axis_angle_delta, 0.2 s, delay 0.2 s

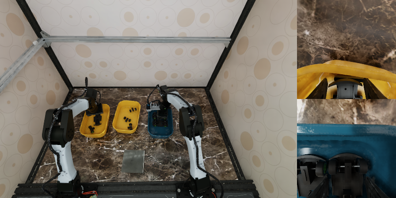R 454 -140 22, 3 26 -97, 100 -5 2, 59. L 482 301 25, 38 9 -92, 23 -97 1, 58. Camera -116 -44 866, 65 -2 -76, -2 -100 2

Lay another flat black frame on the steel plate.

right position: -0.4 0.2 5.6; rotation: 0.34 0.86 -0.37 1.3; gripper: 5.9
left position: -0.1 0.0 0.0; rotation: 0.01 1.00 0.00 0.4; gripper: 4.5
